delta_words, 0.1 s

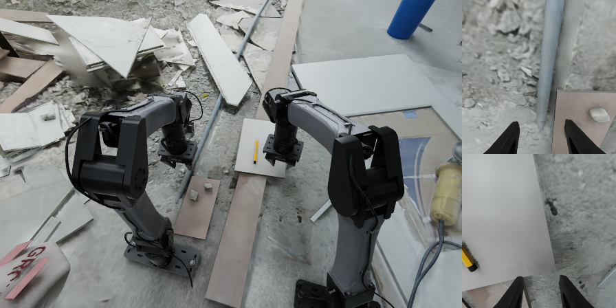R 149 637 432, 7 100 1, 93 -6 -37, 40. L -159 654 440, -1 100 -3, 98 0 -18, 49. Camera 709, -1 80 59, 100 1 0

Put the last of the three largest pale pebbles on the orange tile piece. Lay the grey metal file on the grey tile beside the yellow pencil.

R right 27 up 15 near 23 tipaway 4 cw 8 tipleft 2 L left 16 up 7 away 39 tipaway 1 cw 2 open 1
